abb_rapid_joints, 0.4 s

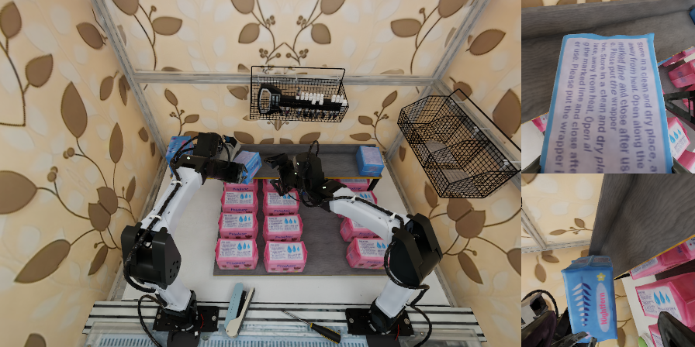R joints 36 102 80 0 -10 87, 422 42 247, 62 69 -37, -27 -25 -93, 92. L joints -10 95 90 -46 25 1, 416 155 243, 49 -51 -71, -45 -84 30, 71. Camera -123 69 882, 64 1 -77, 1 -100 0
T_ROB_R: MoveAbsJ [36.3,101.7,79.9,-0.2,-10.5,86.9], vmax, fine, tool0;
T_ROB_R: g_MoveTo 92.1;
T_ROB_L: MoveAbsJ [-10.2,94.9,90.2,-45.8,24.9,1.5], vmax, fine, tool0;
T_ROB_L: g_MoveTo 71.1;

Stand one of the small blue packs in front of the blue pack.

T_ROB_R: MoveAbsJ [36.8,103.1,80.3,1.9,-8.0,86.2], vmax, fine, tool0;
T_ROB_R: g_MoveTo 92.8;
T_ROB_L: MoveAbsJ [-10.9,97.1,89.4,-45.0,25.7,0.5], vmax, fine, tool0;
T_ROB_L: g_MoveTo 30.4;
